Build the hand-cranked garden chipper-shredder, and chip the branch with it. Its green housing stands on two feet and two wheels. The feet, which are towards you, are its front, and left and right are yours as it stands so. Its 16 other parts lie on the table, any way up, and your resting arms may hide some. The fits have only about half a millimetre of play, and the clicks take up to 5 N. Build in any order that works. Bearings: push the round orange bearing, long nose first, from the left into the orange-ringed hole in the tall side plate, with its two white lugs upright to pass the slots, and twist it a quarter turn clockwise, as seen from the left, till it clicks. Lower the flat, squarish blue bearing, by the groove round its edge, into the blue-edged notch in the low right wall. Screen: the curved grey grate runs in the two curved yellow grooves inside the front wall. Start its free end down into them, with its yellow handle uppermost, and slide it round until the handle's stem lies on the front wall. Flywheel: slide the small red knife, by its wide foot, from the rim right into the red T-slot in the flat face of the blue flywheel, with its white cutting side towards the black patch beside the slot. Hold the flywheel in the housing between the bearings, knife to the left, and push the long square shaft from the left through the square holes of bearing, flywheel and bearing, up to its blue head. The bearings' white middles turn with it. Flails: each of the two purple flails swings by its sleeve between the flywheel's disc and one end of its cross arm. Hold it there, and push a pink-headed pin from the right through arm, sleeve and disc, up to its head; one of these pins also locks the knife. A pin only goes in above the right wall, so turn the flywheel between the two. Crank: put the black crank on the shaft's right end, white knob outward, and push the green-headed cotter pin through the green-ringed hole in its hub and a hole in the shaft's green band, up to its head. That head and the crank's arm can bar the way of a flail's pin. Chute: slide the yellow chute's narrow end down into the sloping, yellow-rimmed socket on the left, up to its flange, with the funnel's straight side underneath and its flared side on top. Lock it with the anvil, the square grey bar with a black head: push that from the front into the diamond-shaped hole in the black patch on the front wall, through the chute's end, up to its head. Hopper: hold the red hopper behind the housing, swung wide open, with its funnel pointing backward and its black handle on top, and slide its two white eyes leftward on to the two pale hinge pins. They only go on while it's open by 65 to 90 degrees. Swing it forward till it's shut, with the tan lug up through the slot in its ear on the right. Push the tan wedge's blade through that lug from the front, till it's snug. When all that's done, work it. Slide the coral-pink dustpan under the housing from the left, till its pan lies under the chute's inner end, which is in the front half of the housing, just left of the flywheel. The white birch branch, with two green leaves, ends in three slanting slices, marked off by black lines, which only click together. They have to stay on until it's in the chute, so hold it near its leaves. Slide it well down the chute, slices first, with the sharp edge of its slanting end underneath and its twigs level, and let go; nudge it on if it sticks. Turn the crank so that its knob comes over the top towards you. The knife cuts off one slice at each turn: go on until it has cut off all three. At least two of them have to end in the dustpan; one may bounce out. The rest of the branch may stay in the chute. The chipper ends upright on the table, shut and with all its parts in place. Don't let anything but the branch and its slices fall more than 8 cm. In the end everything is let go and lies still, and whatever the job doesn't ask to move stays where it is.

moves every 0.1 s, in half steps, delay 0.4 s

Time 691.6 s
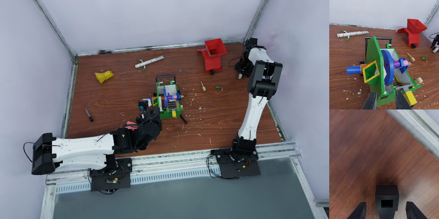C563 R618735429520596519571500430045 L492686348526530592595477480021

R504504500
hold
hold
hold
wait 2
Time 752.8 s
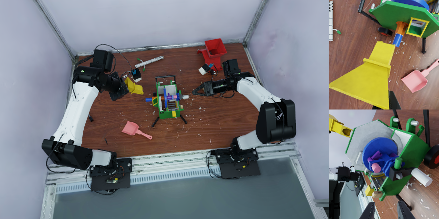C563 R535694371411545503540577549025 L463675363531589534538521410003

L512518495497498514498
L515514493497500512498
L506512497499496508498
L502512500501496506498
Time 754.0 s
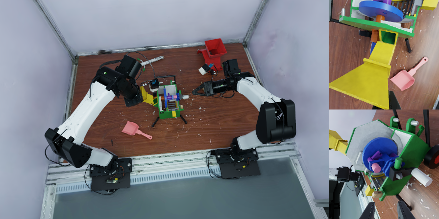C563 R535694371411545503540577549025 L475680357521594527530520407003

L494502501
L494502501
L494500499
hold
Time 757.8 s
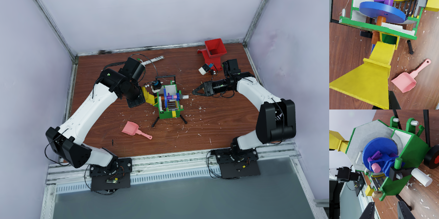C563 R535694371411545503540577549025 L476682357519594529530523407003

L504504500
L506504501
L504504500
L504506500
L504508500
L506508501
L506506501
L506506501
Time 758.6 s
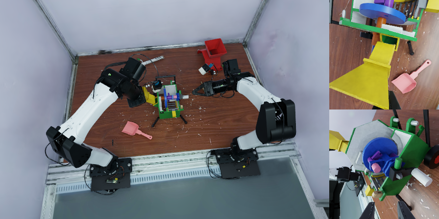C563 R535694371411545503540577549025 L476682357519594529530523407003

L506506501
L504506500
L504506500
L502504500
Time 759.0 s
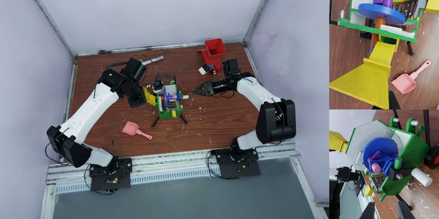C563 R535694371411545503540577549025 L477683357519594529530523407003

L502504500
hold
L502504500
hold
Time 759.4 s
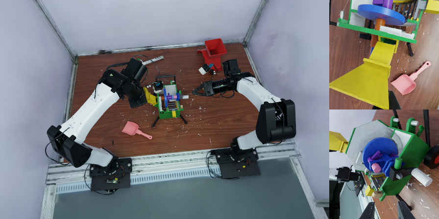C563 R535694371411545503540577549025 L477683357519594529530523407003

hold
hold
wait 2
L512510501500500498508
L522522502
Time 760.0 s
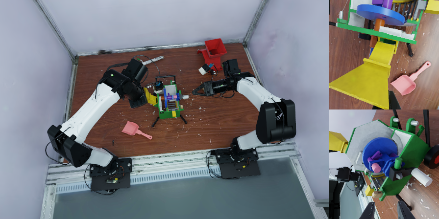C563 R535694371411545503540577549025 L478683357519594529530522407003

L530528505
L530526505
L526520504
L514512503
L512508501
L512508501
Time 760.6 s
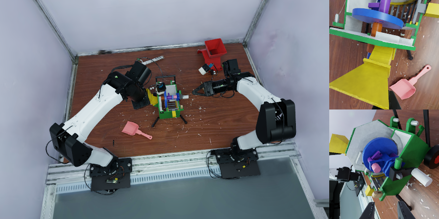C563 R535694371411545503540577549025 L481688358519594529530522407003

L514510501
L512506501
L512506501
L514506501498502498500
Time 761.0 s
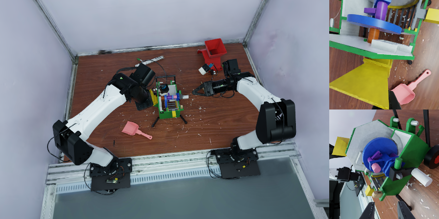C563 R535694371411545503540577549025 L483690358519594529530522407003

L514506501
L510504499
L508502499
L508502499
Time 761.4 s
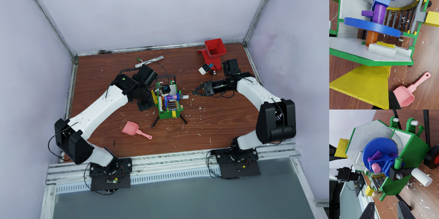C563 R535694371411545503540577549025 L485691358519594529531522407003

L508502499
L508502499
L508502499
L508502499
L508500499
L508500499
L508500499
L508500499
L508500499
L508500499
L502502500500502498505
L498502502
L504504500
L508506497498504496500
L508506497498504496500
L508506497498504496500
L508506497498504496500
L508506497498504496500
L508506497498504496500
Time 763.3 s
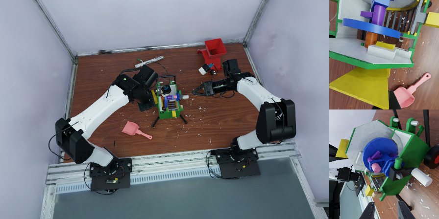C563 R535694371411545503540577549025 L485692358519594529531522408003

L508506497496504496500
L508506497496504496500
L508506497496504496500
L508504497496504496500
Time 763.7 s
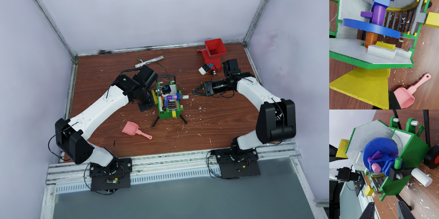C563 R535694371411545503540577549025 L485692358519594529531523408003

L508506497496504496500
L508506497496504496500
L508506497496504496500
L508506497496504496500
L508506497496504496500
L506502499498502498490
L502500500500500498498
L502500500500500498514
L502500500500500498514
L500500500500500500510
L488498501
L488496501
L488496501
L488496501
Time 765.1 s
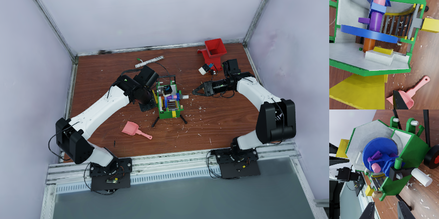C563 R535694371411545503540577549025 L487692358521593529530522407015

L490496501
L490496501
L490496501
L490496501
L490498501
L492496499
L494496499
L496496500
L496498502
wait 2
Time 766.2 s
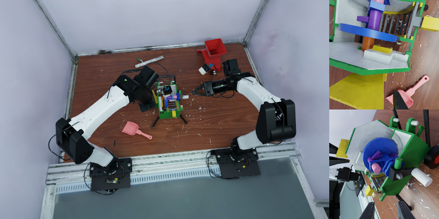C563 R535694371411545503540577549025 L486692357520594528530522407015

hold
L492482497
L484466495500498500500
L483452488
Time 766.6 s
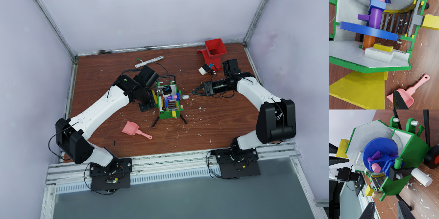C563 R535694371411545503540577549025 L486692358520594529530522407015

L484448482502496500500
L480456478502486498500
L478462476502478496500
L468468475505466492500
L464470477507458489500
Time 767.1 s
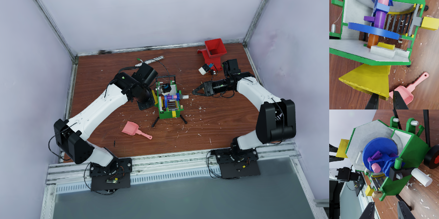C563 R535694371411545503540577549025 L485686357520593530531523408015

L452480478509452489505
L442496477509448489505
L432516478507448491500
L427524481507448491500
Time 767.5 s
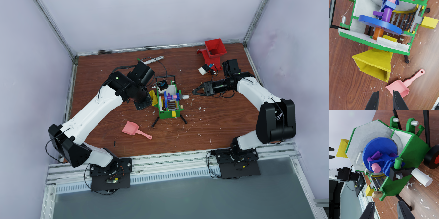C563 R535694371411545503540577549025 L481680355519592535544524414015

L423528487511446489500
L418530493513446487500
L418536495513448487505
L420538499515450487505
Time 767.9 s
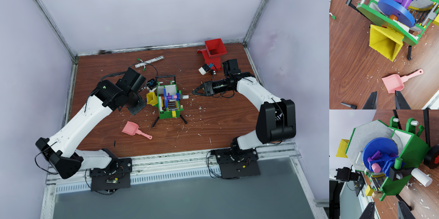C563 R535694371411545503540577549025 L472680350514589543564525427019

L442530503513462491500
L443532505511466491500
L441534507513466491500
L443536505511468493500
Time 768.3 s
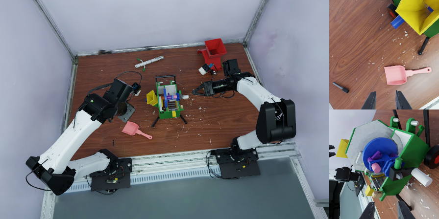C563 R535694371411545503540577549025 L459684347507587549581524446023

L444538501511470493500
L441540505513468491500
L447540505511472491500
L447544505511474491506
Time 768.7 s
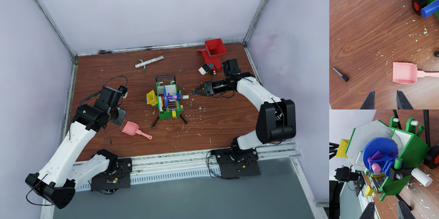C563 R535694371411545503540577549025 L448689346500585553591522464024

L449542509513476491506
L453542510511478493500
L453544510513480491500
L451544514515478491500
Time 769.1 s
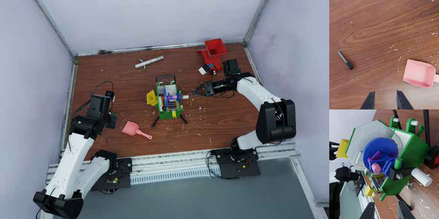C563 R535694371411545503540577549025 L436696344491582557597520487026

L457538514515482493500
L458540518515482493500
L454540524519478494500
L460534522516482495500
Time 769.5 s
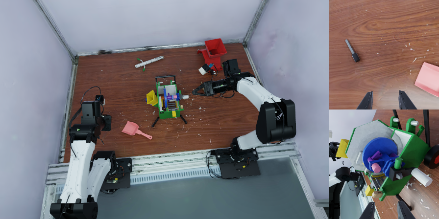C563 R535694371411545503540577549025 L425704342483581556598516507029

L458536524518478496505
L453536530521474494505
L463532527516480495500
L463532529517476493500
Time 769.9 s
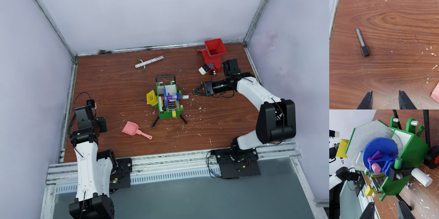C563 R535694371411545503540577549025 L417712342476580555596512524029

L467526533518474496500
L467528531518474496500
L469526529516472495500
L471518528516474497500
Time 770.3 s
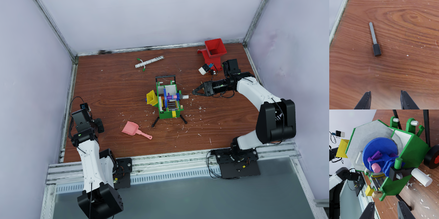C563 R535694371411545503540577549025 L412717343472579555593509536033

L473514528516474499500
L480512522514480499500
L482510518512486501500
L484510517510492503500
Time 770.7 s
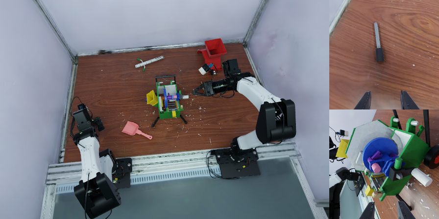C563 R535694371411545503540577549025 L408722346469578554589503546033

L487514515506494503500
L487516515506496505500
L489512513506496505500
L491508507506498505500
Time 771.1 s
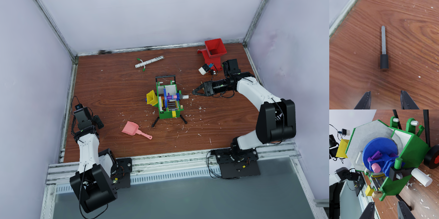C563 R535694371411545503540577549025 L406725349465577554584499555033

L493504505506498505500
L496504504
L496506502
L496506500
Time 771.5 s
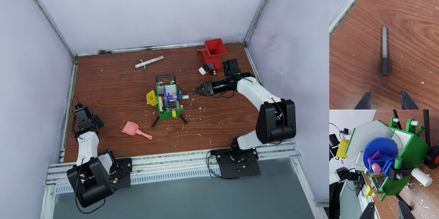C563 R535694371411545503540577549025 L405727350465577553583499556033

L498506500
hold
hold
hold
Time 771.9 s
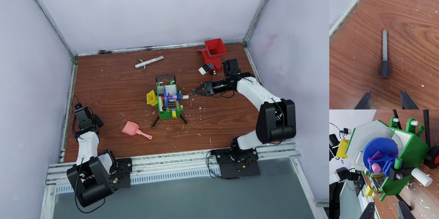C563 R535694371411545503540577549025 L404727351464576554583499556033

hold
L493514509500500496500
L488524517501500494500
L488522521503500494500
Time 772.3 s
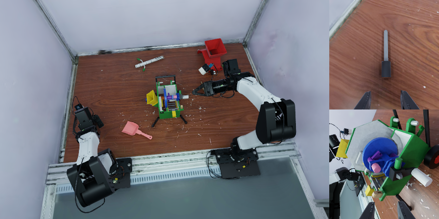C563 R535694371411545503540577549025 L404727351463575555582500557033

L490518523505502494500
L492506525510504497500
L491502527510504499500
L496502522508504499500
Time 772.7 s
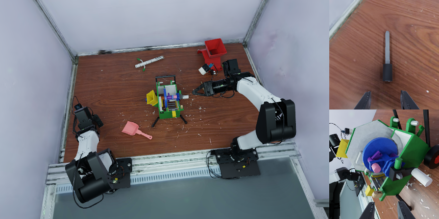C563 R535694371411545503540577549025 L402731352463577552581500558033

L496504520506504499500
L496506518506504499500
L497510516
L497510516
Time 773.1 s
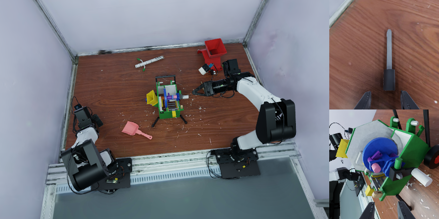C563 R535694371411545503540577549025 L401733354464577553581498558033

L497504514
L499498510
L501496506
L502498504
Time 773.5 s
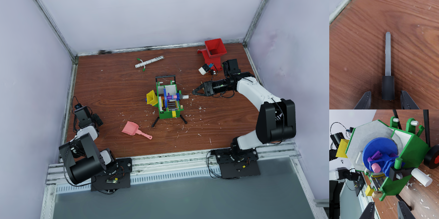C563 R535694371411545503540577549025 L400735356464576554581497558033

L502498504
L502500502
L504500502
hold
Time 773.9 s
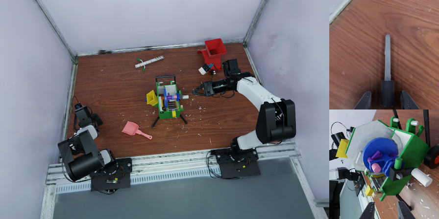C563 R535694371411545503540577549025 L400735357464575555581497558033

L502500502500502500466
L500500500500500500466
L500500500498500500487
L500500500500500500487
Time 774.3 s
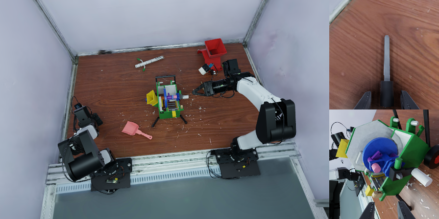C563 R535694371411545503540577549025 L400735357465575556582496557033

L500500500498500500487
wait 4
R489500509506494499500 L500478500
R478500516514486495500 L500458500
R467496535527478492500 L516438499505504492490
R458494546535472489500 L532428499509510487490
R460492547535472487500 L561442495508512481490
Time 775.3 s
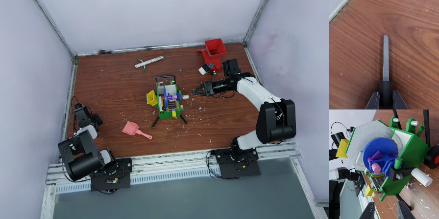C563 R535694371411545503540577549025 L400735357466576556582496557014

R468496541533474487500 L583460491506514476490
R473498534531476487500 L597474489504514476490
R475500532529478487500 L598478485504510476490
R473500532527476486500 L594478484504504478490
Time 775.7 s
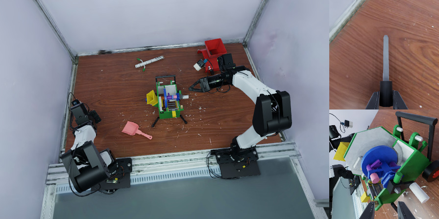C563 R529692379412547499536569563025 L402724358468574560584492554014

R475498532525476486500 L588480482504500478490
R475500534525476486500 L580480479504498480490
R475502530525476486500 L574478479505494484490
R476504526525476486500 L568476480505492486490
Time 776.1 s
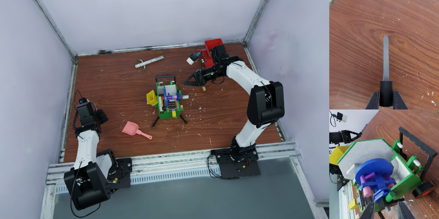C563 R525691386414551497531557576025 L419720357483574565588482544014

R471506528525476486500 L566476480505490486490
R469506529527474486500 L562476480507486487490
R474508524523478486500 L548478484507484489490
R472514522523476486500 L548478482509484489490
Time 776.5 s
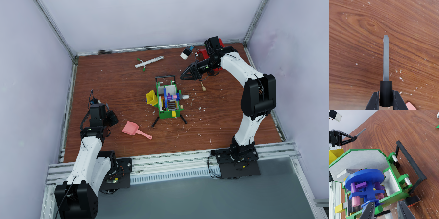C563 R521689392416554495525545586025 L433718355494574566589475537014

R470518519524476484500 L548476482509482487490
R470520517521478486500 L545478486509484489490
R469528513524478484500 L546478484509484487490
R467532509524476484500 L548478482509484487490
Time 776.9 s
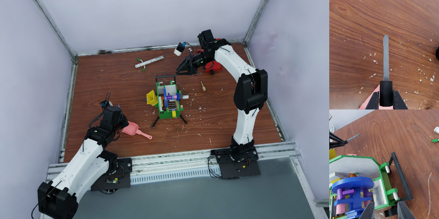C563 R515688399420559494515530594025 L448715351502573568589468533014

R467532511523478486500 L548478482511486489490
R467536507521480486500 L552476481511486487490
R472542501519482488500 L550476478513484485490
R470540501519482488500 L556476475513486485490
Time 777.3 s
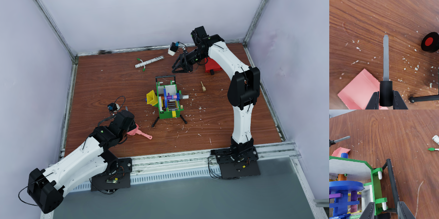C563 R510690403423564494506516598025 L460714346508573568588463529014

R470538503517486491500 L556476475514486483490
R471536505513490493500 L556476475514486483490
R474534504509494495500 L557474473516488481490
R482528504507496495500 L557474469516490479490
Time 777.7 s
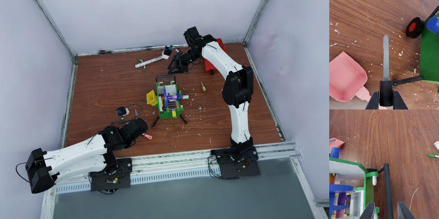C563 R505694403427568493496507600025 L472713340514571569587458526014

R490524503 L555472467516492477490
R494522501 L555472465516492477490
R496520500 L558472463518496474490
R496520500 L558472461519498472490
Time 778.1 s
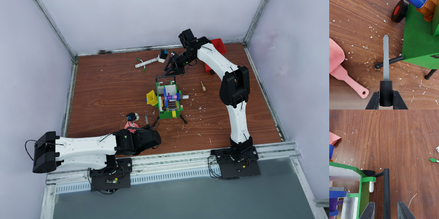C563 R502696403428569493493502600025 L483712334518569570586454523014

R496520498 L547472470519498472490
R486530497 L535472491519500470490
R474538496 L525472508521502466490
R468540495 L512476527519502472490
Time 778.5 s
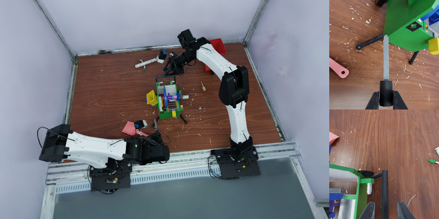C563 R501697404428569494492500600025 L494711326527565572582446518014

R470536497 L501480534518500482490
R478526500 L499478536515498487490
R488512503 L497484534513498493490
R496506504498506502500 L493490530510498497490
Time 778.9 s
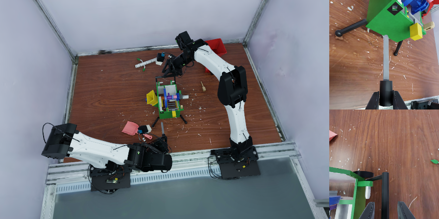C563 R498702403430571493490500599025 L500710322539556573574433511014

R498502504496506502500 L491492527508498499490
R500502500496504500500 L494494524
L492498521
L492500519
